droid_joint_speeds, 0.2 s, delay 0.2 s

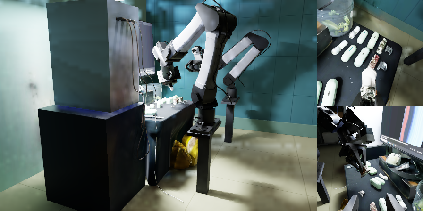R joints 5 51 10 39 -65 -2, 208 -131 196, 34 94 -1, 94 -34 -2, 36. L joints -30 75 40 -9 36 13, 243 61 121, 20 -79 -59, -88 -41 25, 15. Camera -209 1203 270, 40 -89 -21, -91 -41 0

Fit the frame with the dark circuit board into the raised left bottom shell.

[0.12, 0.16, 0.04, 0.21, 0.05, -0.01, 0.61, 0.16, 0.18, -0.35, 1.13, 0.57, -0.21, 0.89]
